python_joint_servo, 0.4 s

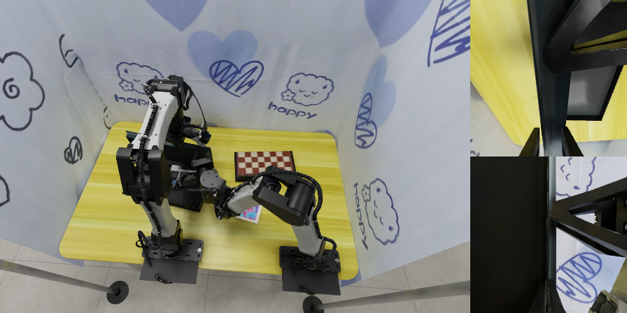R joints 67 114 51 65 45 -94, 297 172 183, 93 38 3, -5 3 100, 2. L joints 0 99 97 -86 -4 101, 318 242 196, 5 8 -100, -98 20 -3, 21. Camera -185 24 889, 55 2 -83, 7 -100 2
right.servo_j([1.178, 1.990, 0.893, 1.139, 0.786, -1.641])
right.gripper.move(0.002)
left.servo_j([-0.006, 1.725, 1.694, -1.492, -0.078, 1.765])
left.gripper.move(0.021)

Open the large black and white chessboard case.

right.servo_j([1.166, 1.976, 0.901, 1.033, 0.758, -1.556])
right.gripper.move(0.000)
left.servo_j([0.275, 1.545, 1.639, -1.499, 0.092, 1.727])
left.gripper.move(0.023)
